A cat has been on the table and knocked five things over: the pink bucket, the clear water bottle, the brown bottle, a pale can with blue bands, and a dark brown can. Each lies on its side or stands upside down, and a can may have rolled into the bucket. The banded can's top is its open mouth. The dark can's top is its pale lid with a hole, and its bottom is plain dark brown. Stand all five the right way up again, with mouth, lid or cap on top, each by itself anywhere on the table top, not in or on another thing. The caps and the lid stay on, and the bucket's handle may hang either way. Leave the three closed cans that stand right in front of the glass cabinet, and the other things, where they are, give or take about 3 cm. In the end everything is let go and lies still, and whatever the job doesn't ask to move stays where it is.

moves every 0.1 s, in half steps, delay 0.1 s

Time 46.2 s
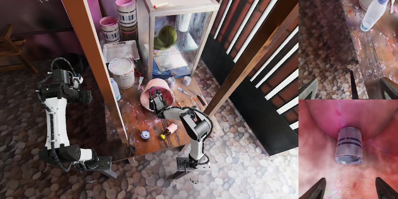C556 R522728402502561579600497500076 L411671367502587549600498498093

R500486511506502500500
R504494506
R506496502
R506500500
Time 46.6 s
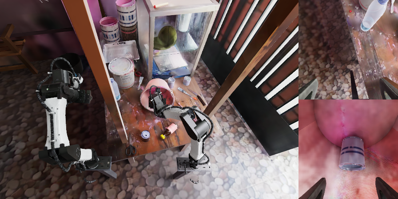C556 R521726404500558581600499500076 L411671367502587549600498498093

R504502500
hold
hold
hold
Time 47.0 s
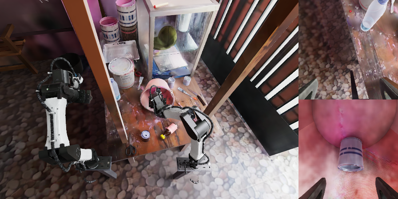C556 R521726404501558581600498499076 L411671367502587549600498498093

hold
R500518522500506500500
R499534543500512500500
R501544559500512500500
R505544561499508502500
R503528549500506504500
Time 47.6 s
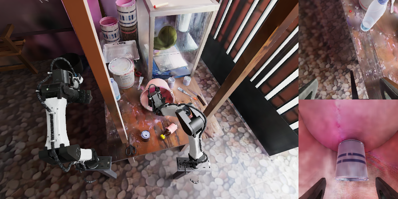C556 R521732411506559581600496496076 L411671367502587549600498498093

R498518540502502505500
R493508523502498505500
R490504509502496505500
R488502502500496504500
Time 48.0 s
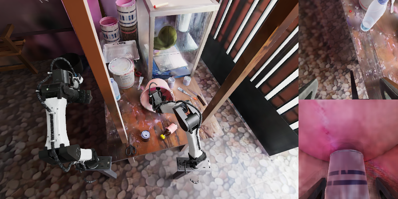C556 R523735417509558581600496492076 L411671367502587549600498498093

R489502500
R490504498
R490502498498496504495
R490504498498496504495
